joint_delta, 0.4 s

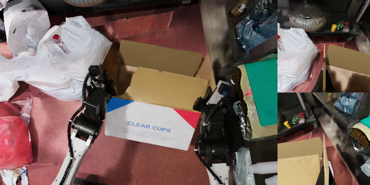R joints 15 111 106 -32 12 20, 546 -175 427, 82 0 -58, -11 -98 -16, 3. L joints -12 106 100 -26 -17 -16, 541 221 435, 84 13 -52, 20 -98 8, 3. Camera 444 4 1302, 5 9 -99, 18 -98 -8

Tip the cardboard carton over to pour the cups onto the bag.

R492521464749510474497 L515537466773493513497
